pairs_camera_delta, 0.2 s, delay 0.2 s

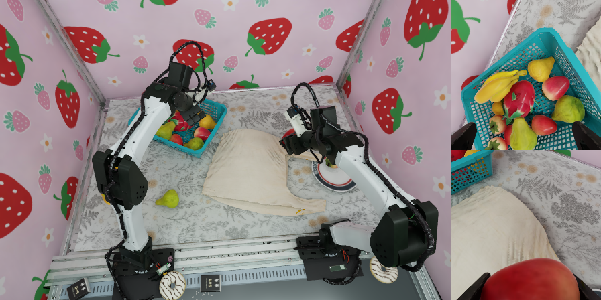R 224 -43 875, -34 -12 93, 85 -46 25, 70. L -117 -158 904, 16 -7 98, 54 84 -3, 92. Camera 900, -2 -54 -84

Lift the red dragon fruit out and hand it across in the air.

R: position x=+74 y=+48 z=+16 rotation rx=-13.8 ry=+18.6 rz=+32.6 grip=-6 | L: position x=-52 y=+15 z=+69 rotation rx=-0.2 ry=-22.1 rz=+12.0 grip=-1
